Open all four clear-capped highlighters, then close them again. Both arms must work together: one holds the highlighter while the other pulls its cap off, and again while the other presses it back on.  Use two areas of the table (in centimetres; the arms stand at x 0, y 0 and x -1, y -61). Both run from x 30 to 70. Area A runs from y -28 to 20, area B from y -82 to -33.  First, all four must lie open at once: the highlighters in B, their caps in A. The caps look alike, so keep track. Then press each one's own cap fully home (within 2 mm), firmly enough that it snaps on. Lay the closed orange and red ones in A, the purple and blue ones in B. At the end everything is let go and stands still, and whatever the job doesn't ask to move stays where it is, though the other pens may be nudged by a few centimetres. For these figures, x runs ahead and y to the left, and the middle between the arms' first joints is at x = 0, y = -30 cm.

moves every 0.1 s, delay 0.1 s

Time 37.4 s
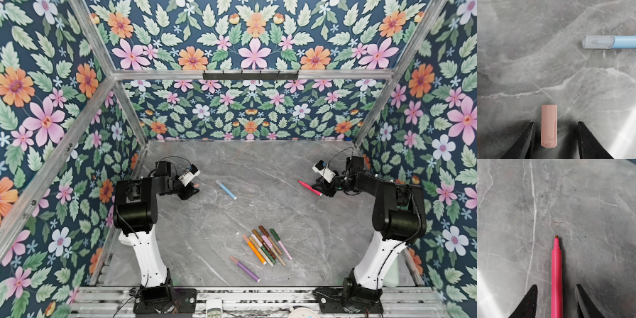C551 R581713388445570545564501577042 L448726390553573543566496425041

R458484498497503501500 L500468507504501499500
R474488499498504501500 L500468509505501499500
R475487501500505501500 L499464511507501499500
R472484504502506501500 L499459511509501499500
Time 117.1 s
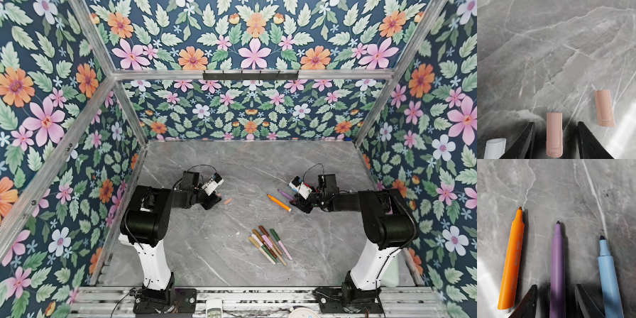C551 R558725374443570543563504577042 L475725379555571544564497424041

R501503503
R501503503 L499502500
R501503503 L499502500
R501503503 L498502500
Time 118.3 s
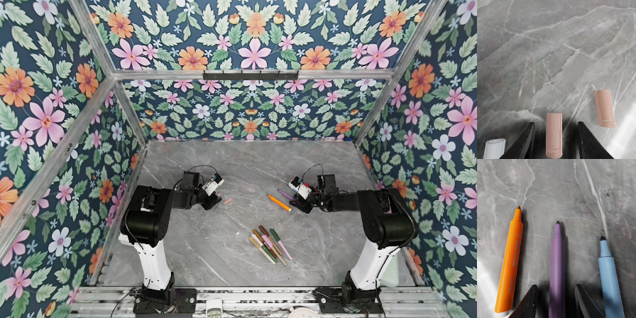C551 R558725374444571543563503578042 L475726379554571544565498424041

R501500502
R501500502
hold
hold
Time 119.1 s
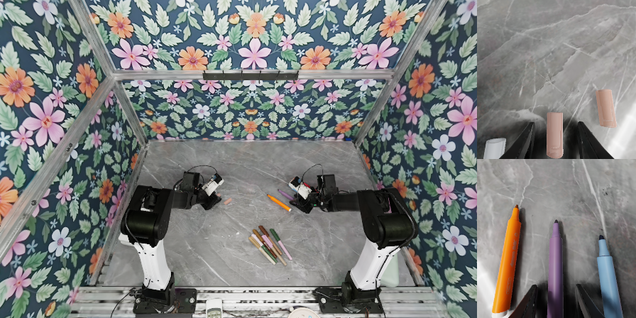C551 R559725375445571543564502577031 L475726379554572544565498424031

R500499501500500501481 L500500500500500500480
R500499501500500501487 L500500500500500500486
R500499500500500500487 L500500500500500500486
R500499500500500500487 L500500500500500500487
R500483502502500501490 L501482502503500500490
R500466504504500501490 L501465504505500500490
R498454502504499501490 L502452502504501499490
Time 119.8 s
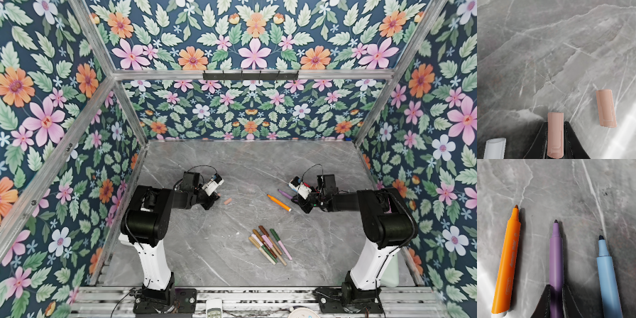C551 R559725374445571543564503577014 L475726379554572544565498424014

R497443502504498501490 L504442501503502499490
R488448496504493500490 L512445495500508497490
R480459485503487499490 L520455486496514495490
R471474475502481498490 L528469474491520493490
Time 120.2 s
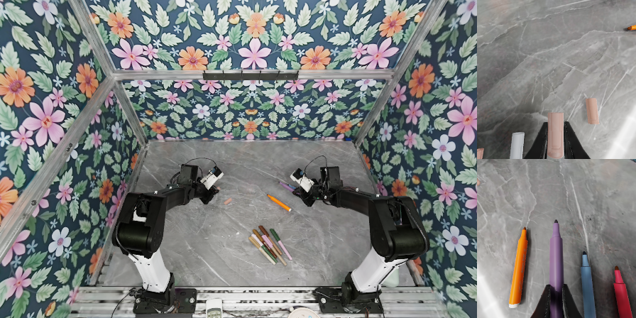C551 R557711376444569546562498579014 L475713380555570545563500422014

R468480472503477498490 L532476467489523492490
R466479473505476499490 L534476466489525491490
R466475475508475500490 L534476466489526490490
R465472476510475502490 L534478466488526491490
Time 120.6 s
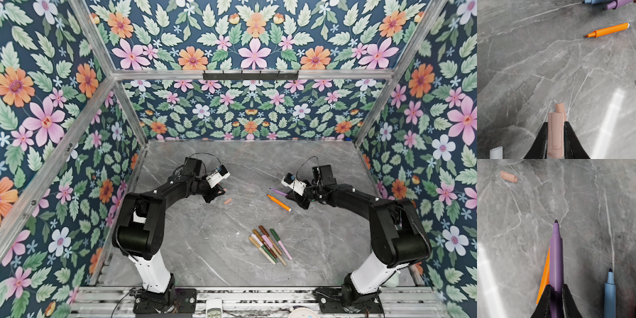C551 R548709369438571534544495590014 L484706374566570528546491412014

R465471477511474503490 L534482463487526491490
R465474477511474503490 L534485461486526493490
R466477478510475503490 L532487461486525493490
R475480483508481503490 L523488468489518494490
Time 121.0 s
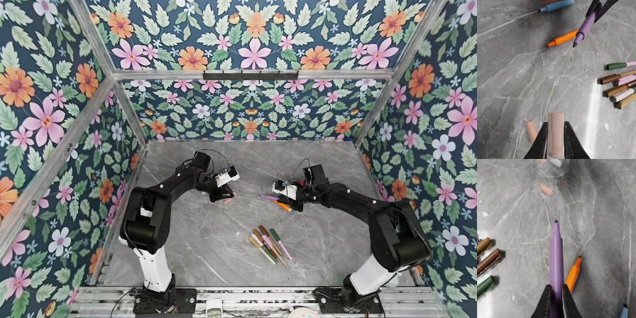C551 R537706363432569524521487597014 L494703367573568504523482404014

R481488486506486502490 L516496472491514496490
R485495489505489501490 L512501476492511498490
R486499489504491501490 L513503480494510499490
R487502490503492501490 L513502483494509499490
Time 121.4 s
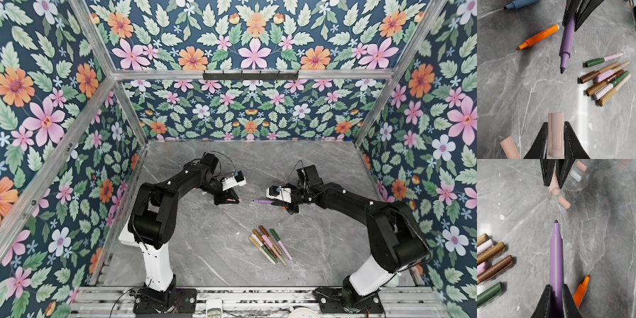C551 R531704359429568519507480598014 L499705360573568490509476403014

R491503493502494501490 L510498487496507499490
R495507494501496500490 L506497491497504499490
R497508494 L504498493497503499490
R498509494500498499490 L504501493497502500490
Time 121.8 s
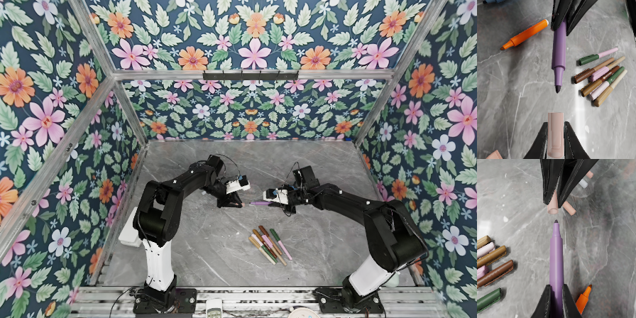C551 R528705358428567517502477597014 L501707357571569485504474403014

R498511493 L504503493497502500490
R499512494 L504505493498502501490
R500510495 L502504493497502501490
R501507496 L500503493497501501490
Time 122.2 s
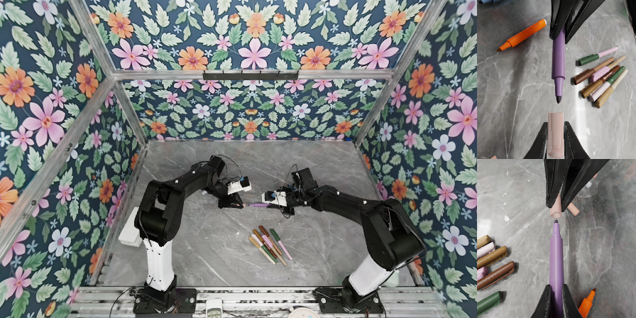C551 R527707357428567517500477597014 L502708357571569484502475403014

R501504497 L499502493496501501490
R501503496 L499500493497500500490
R502503495 L499500493497500500490
R502504495 L499500493496500500490
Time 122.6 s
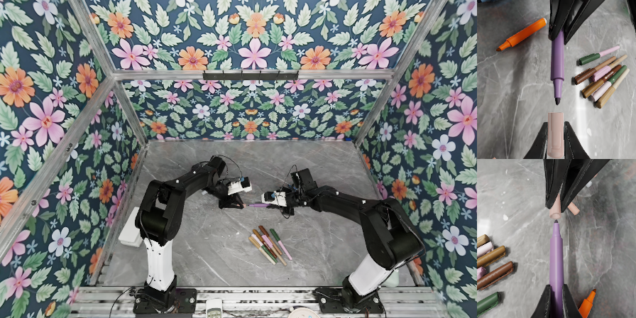C551 R527708358428567517501476597014 L502709357571569484502475403014

R502504495 L499498494496500500490
R502504495 L499498494496500500490
R502504495 L499498494496501500490
R502503495 L499498494496500500490
R501503496 L500498494496500500490
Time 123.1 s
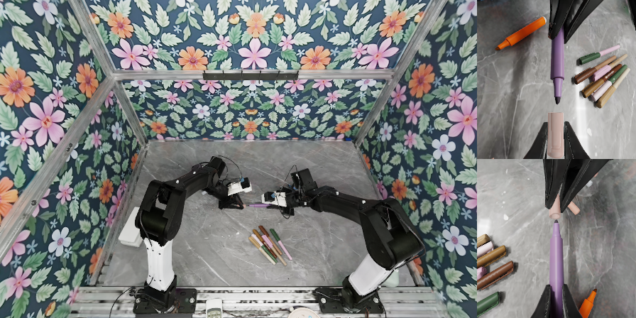C551 R527708357428567517500476597014 L502709357571569484502475403014

R501501497 L499498494496500500490
R501500498 L499498494496500500490
R501500498 L499498494496500500490
R501500498 L499498494496500500490
R501500498 L500498494496500500490
R501500498 L500498494496500500490
R501500498 L500497495
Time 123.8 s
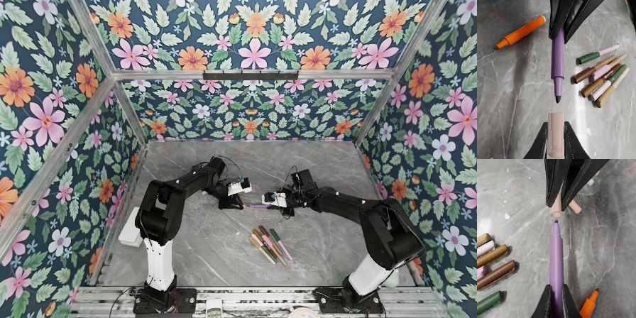C551 R527708357428568516500477597014 L502709356570569483502475403014

R500500498 L500497496
R501500498 L500497496
L501497497
L501497497
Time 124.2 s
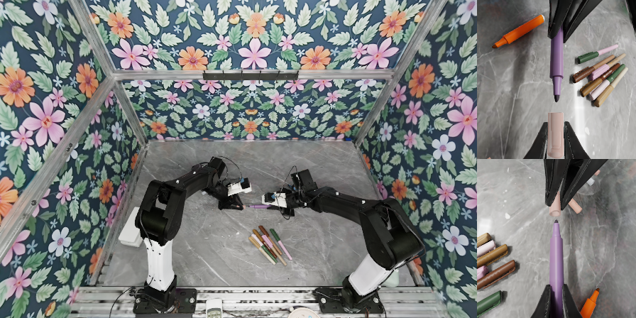C551 R528709357428568516500477597014 L502709356570569483502474404014

L501497497
L501497497
L501497497
L501497497
L501497498
L501497499
L501497500
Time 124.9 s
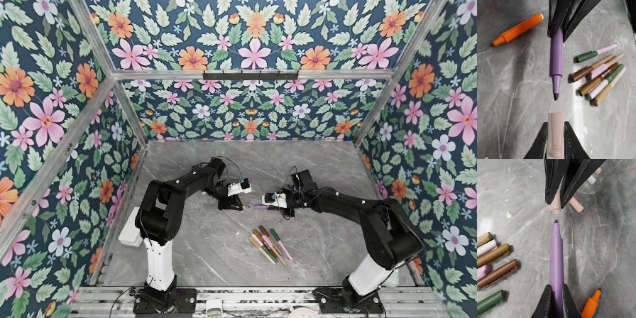C551 R528709356428568516500478597014 L502709355570569482502472404014

L502497500
L502497501
L502497501
R498499500 L504497501
R496499499 L506497502
R494499499 L507497502
R493498500 L508497503
R493498502 L509497504
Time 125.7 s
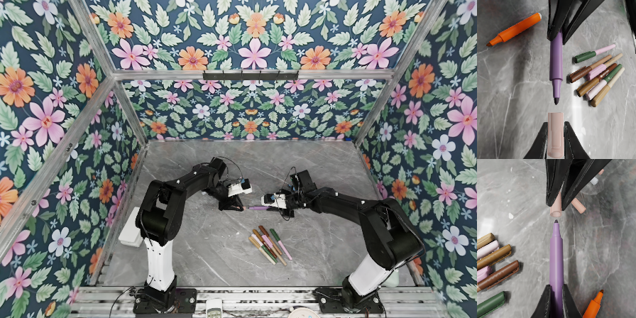C551 R527709355429568515499478598014 L502709355570569481502472404014

R493497503 L509497504
R491497503 L510497505
R491497504 L509496506
R491497504 L509497507
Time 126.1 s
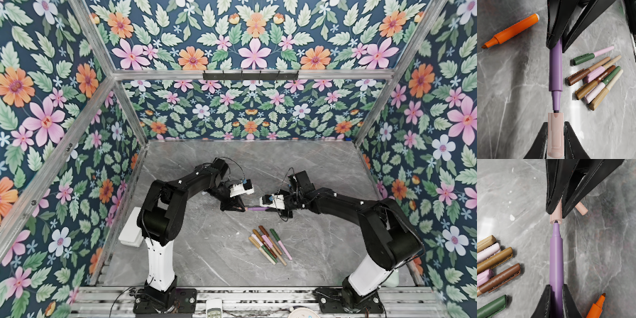C551 R526709355429569515499478597014 L504710354569569480502470405014

R491497505 L509497508503500498490
R486492504502499503490 L513493507504501496490
R481487503503497506490 L518489507505502493490
R477482502504494509490 L521485507505503490490
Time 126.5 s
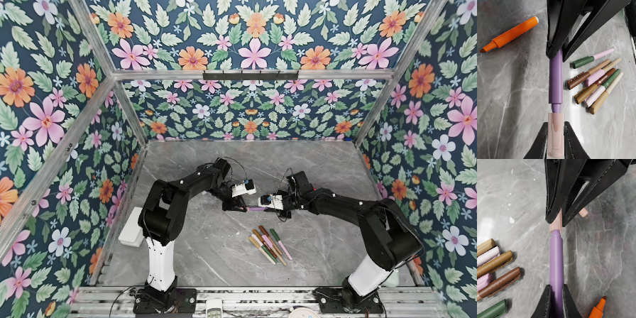C551 R524709355429569515499478597014 L506710354569569480501470405014

R474478501505492511490 L523482507506504488490
R469473499506490513490 L528478507507506485490
R464468498507488516490 L533474506508507482490
R459463495508486518490 L538469505509508480490
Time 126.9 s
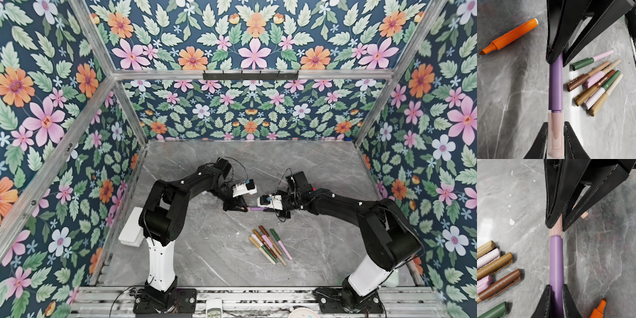C551 R524709355429569515499477597014 L507709354570569479501470405014

R453458493509483521490 L542465504510510477490
R454458493509483521490 L542465504510509477490
R455459493508484520490 L540466504510509478490
R456459493508484520490 L540466504510509478490
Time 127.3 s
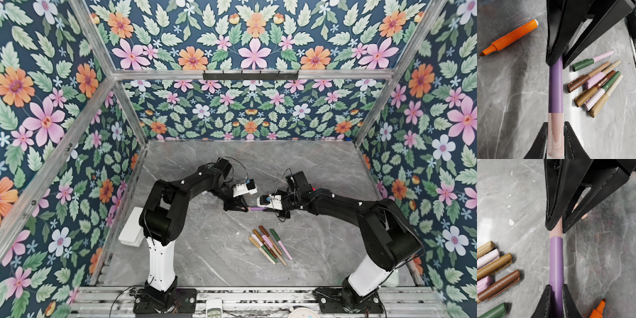C551 R524709355429569516499477597014 L507709354570569479501470405014

R456459493508484520490 L540466504510509478490
R463466496507487517490 L533472505509507482490
R471474499505490513490 L525478507507505486490
R478481502504494510490 L518484507506504490490
R485487503503496507490 L512489508505502493490
R485487503503496506490 L511489508505502493490
R490492504502498504490 L506493508504501496490
R495496505501500502490 L502496507503500498490
R499499505500501500490 L499498507503499499490
R500500506 L497499507502499500490
R503502506499502499490 L495501507502499501490
R505504506499503498490 L494502506502499502490
R506505506498504497490 L492503506501498504490
R508507505498504496490 L490505506501498505490
R511509506498505495490 L488506505500498506490
R511509506498505494490 L487506506501497506490
R511509506498505494490 L488506506501497506490
R511509506498505494490 L488506506501497506490
R511509506498505495490 L488506506501498506490
R511509505497505495490 L488506506501498506490
R510509505498505495490 L488506506501497506490
R510509505497505495490 L488506506501497506490
R510509505498505495490 L488506506501497506490
R510509505497505495490 L488506506501497506490
R510509505497505495490 L488506506501497506490
R510509505497505495490 L488506506501498505528
R510508505498505495490 L488506506501498505528
R510508505498505495490 L489505506501498505523
R501502504 L495502504
R495498502 L499501503
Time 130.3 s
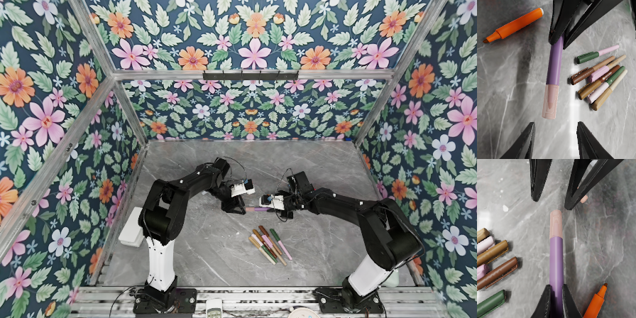C551 R528712355435574518503479598014 L504711355567572480505469405041

R493497502500499503490 L500500503
R501494502501497506490 L494494503502501498500
R508491502502496508490 L488489502502501496500
R519490507500501509490 L480484507504497495500
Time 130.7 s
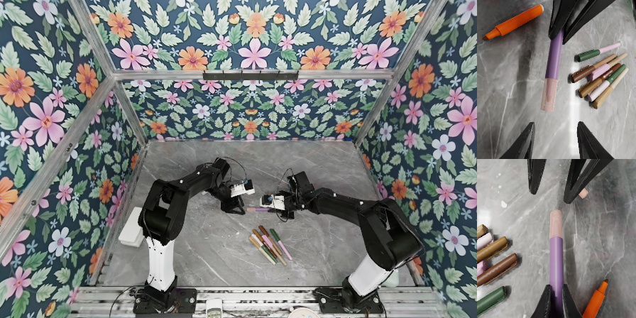C551 R530712356436575519504479598014 L503711355566573480505470405041

R524490507497505511490 L477480511507493493500
R522488509496509511490 L480479513509488493500
R519487511495512511490 L486478515511485493500
R515488512494514511490 L492481520512483494500
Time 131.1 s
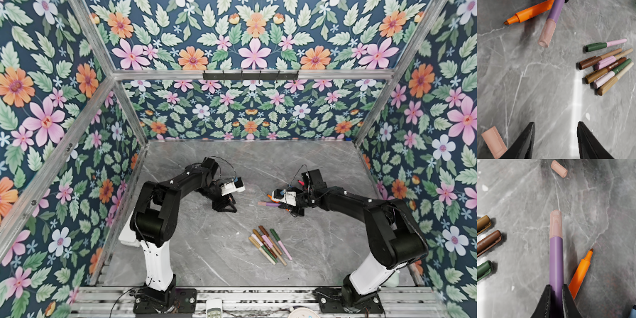C551 R542713361437574524516483597014 L494710357568572488514472405041

R515489513493516512490 L493484524512481495500
R515490515493517512490 L492488528512479497500
R515490516494518512490 L491489530512477498500
R513492518495518512490 L491489532513477499500
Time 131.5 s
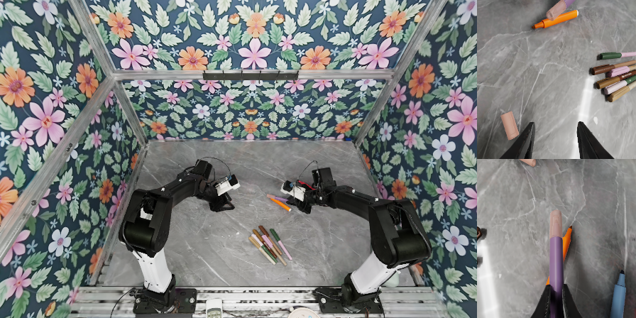C551 R551712366440574531536491593014 L491709360570572505530477407041

R514494520495519512490 L490488533514477500500
R514502521496519511490 L490489534514477501500
R514510521496519510490 L490490533514477501500
R507511515497513508490 L493488527513482500500
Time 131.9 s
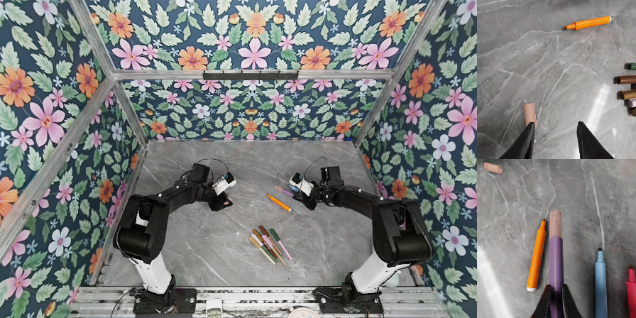C551 R558712371442572539556500583014 L488711366564573523549484415041

R500516511499508506490 L497491523512486500500
R494515509502503504490 L500492520512490500500
R493517508503501503490 L502495518512492501500
R493515506503500502490 L503496515511494501500
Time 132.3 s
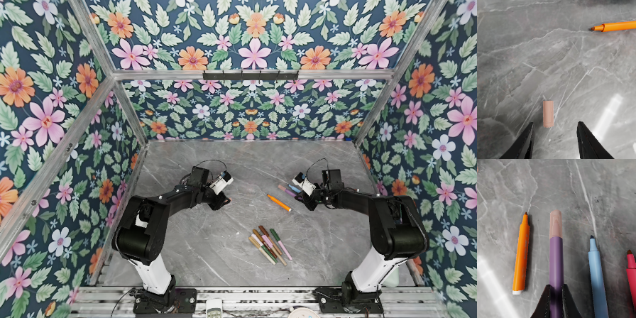C551 R561718373445572542564505576014 L485714370558574535561489422041

R492511507504500502490 L503496514510495500500
R491507507504499503490 L503497512508496500500
R490507506504498503490 L504499510507497500500
R489508504504498503490 L506501508506499500500
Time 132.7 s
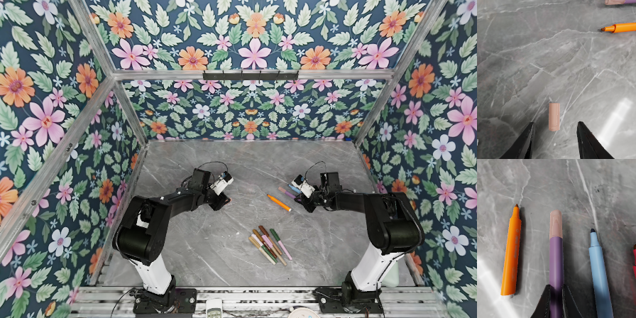C551 R561722373447573543566504575014 L485715372554574540565494424041

R489508503504498502490 L506503507506499500500
R489508503503498502490 L505503507506500499500
R489504504503498503490 L505500507506500499500
R491502503503498503490 L505497507506500499500
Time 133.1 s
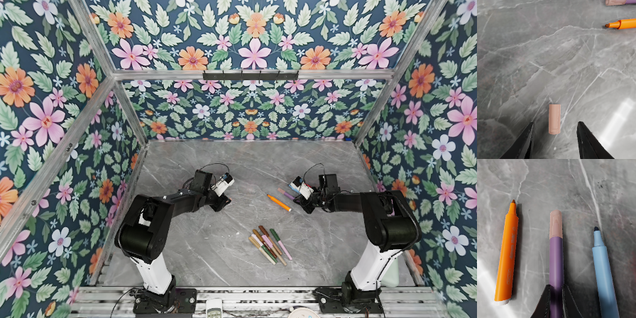C551 R561725374448573543566503575014 L486717372553574541565495424041

R491502502502498503490 L505494507506500499500
R491502501502498503490 L505494507506500498500
R491502501502498503490 L504494506505500498500
R491502501502498503490 L504494506505500498500
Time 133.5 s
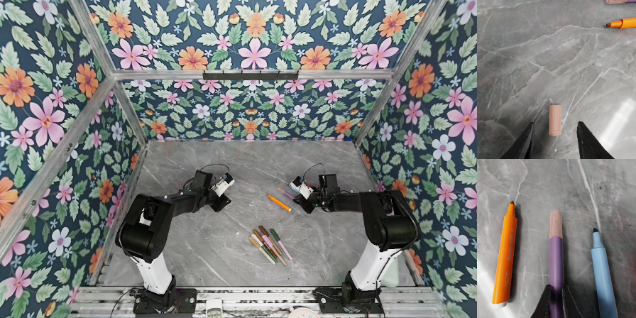C551 R561725374448573544566502575014 L486718372553574541565495424041

R491502501502497503490 L504495506505500498500
R491502501502497503490 L504495506505500498500
R492501500501498503490 L504495506505500498500
R492501499501498503490 L504495505505500498500
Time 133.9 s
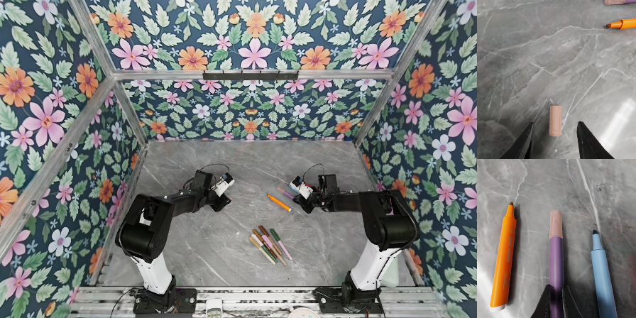C551 R560725374447572545566501575014 L486717372553574542565496424042

R493501499501498503490 L504495505505500498500
R493501499501498503490 L504495505504500499500
R493501499500498503490 L504494505504500499500
R493501499500498503490 L504495505504500499500
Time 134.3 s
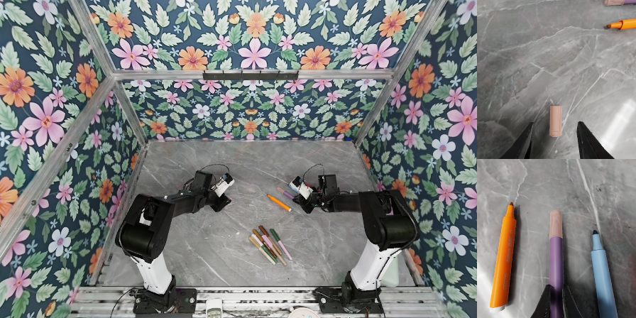C551 R560725374447572545566501575014 L486718372553573542565496424042

R493501499500498503490 L504494505504500499500
R493501499500498503490 L504494505504500499500
R493501499500498503490 L504495505504500499500
R493501499500497503490 L503495505504500499500
R493501499500498502490 L503494505504500499500
R494500499 L503495505504500499500
R495500498 L503495505504500499500
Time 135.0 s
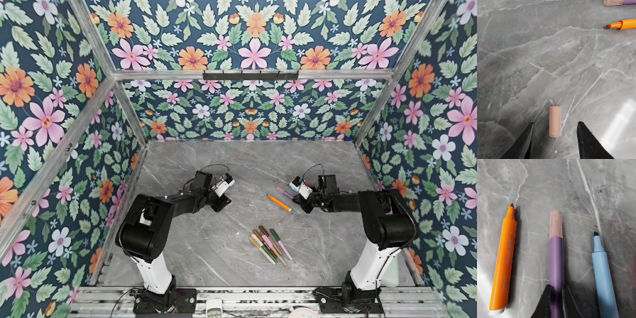C551 R560725375447572545566502575014 L486718372553573542565496424042

R496500499 L503495505504500499500
R497500499 L503494505504500499500
R497500499 L503494505504500499500
R497500499 L503495505503500499500
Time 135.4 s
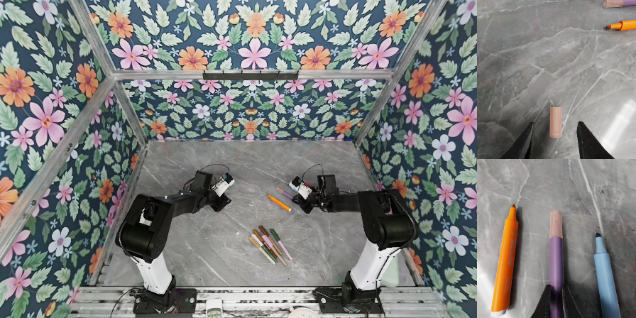C551 R559725375446572545565502576014 L486717372553573543565496424042

R497500499 L503496504503500499500
R497500499 L503496504503500499500
R497500499500498501529 L503496504
R497500499500499501529 L503496503
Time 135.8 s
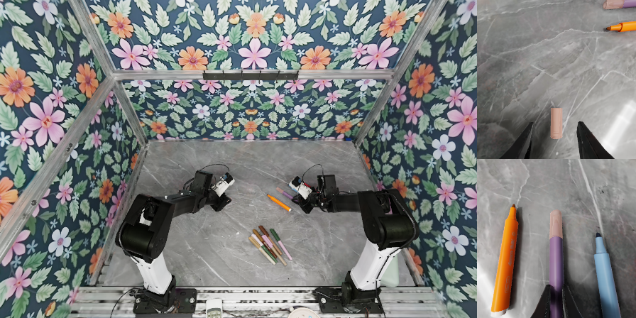C551 R559725375446572545565502576017 L486717373554573543565497424042

R497500499500499501523 L503497503
R498499499 L502497503
L502497503
L502497503
R499484502502499501500 L503499503
R499469503505499502500 L503501502
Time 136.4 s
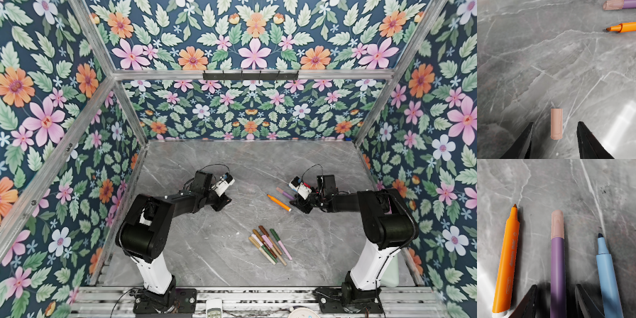C551 R559725374446572544565502576042 L486717373554572543565497424042

R498468503505499502500 L503501502
R498458504505499502500 L502504501
R498454504503499501500 L502506501
R492454500501499502500 L502508501
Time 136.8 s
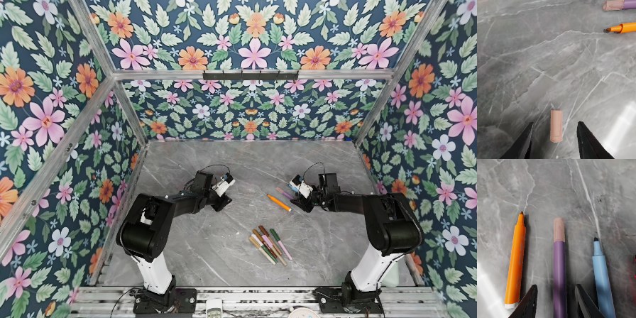C551 R559720374446571545565502576042 L487718373554572544565497424042

R485453496501498502500 L503509501501500501500
R475470488499498503500 L503508502
R468485483498498503500 L503507502
R473504487 L502508502
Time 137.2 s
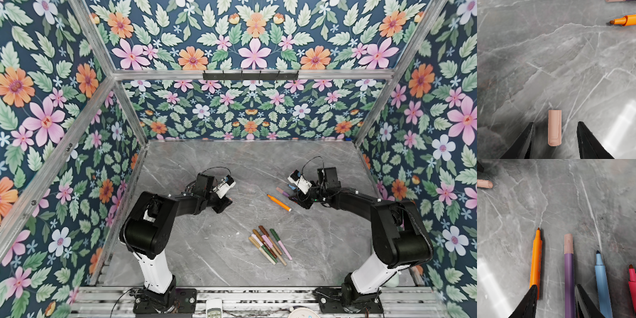C551 R553711371443570542562503578042 L487721373553573543565497424042

R482516491 L501508502
R494513500503503500500 L501505503
R498513507504503499500 L502503503
R500512510505502499500 L502502503
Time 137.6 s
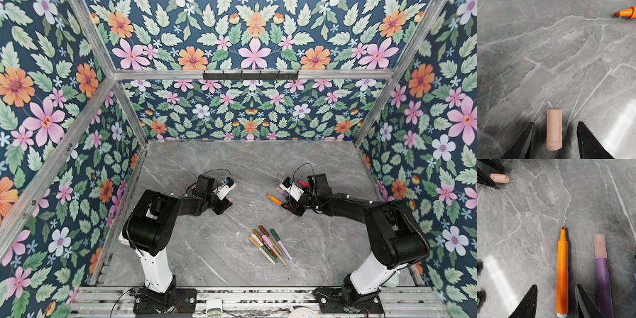C551 R546716366441572538561508579042 L487724372553573543565497424042

R500512510506502498500 L502503502
R500512508505501498500 L502503501
R500508508505501499500 L502502501
R500505509505501499500 L501501502
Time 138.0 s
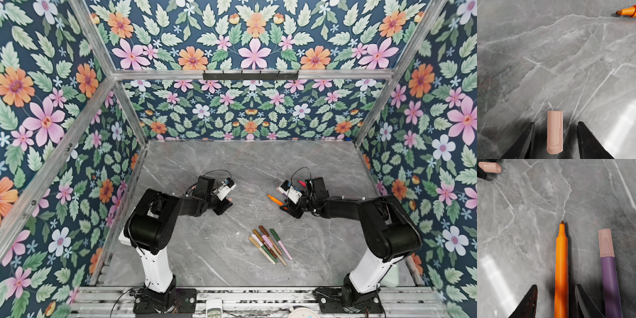C551 R546722366442572539561507579042 L487725373553573543565498424042

R500504508505501499500 L501501502
R500504507505501499500 L501502502
R500505506504501499500 L501502501
R501505506504501498500 L501502501
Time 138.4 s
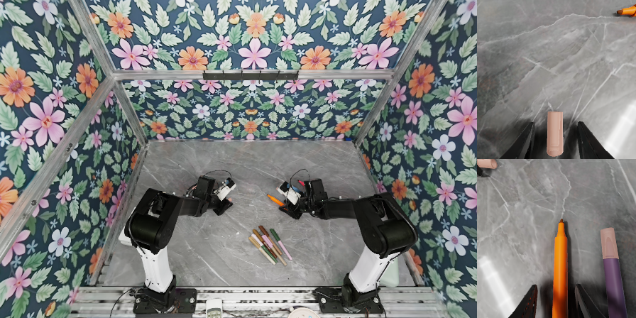C551 R546724367442572539561506579042 L487726373553572544565498424042

R501502506504501499500
R502500506504501499500
R502500504503501499500
R502500504502501499500
